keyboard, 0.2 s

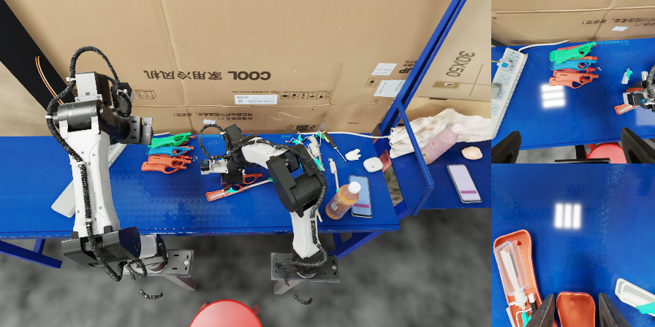R -63 931 447, -44 90 -6, -10 1 99, 40. L -291 639 442, 3 88 47, 100 -2 -3, 94. Camera 951, 2 88 48, 100 -2 0

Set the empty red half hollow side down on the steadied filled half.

R> f1
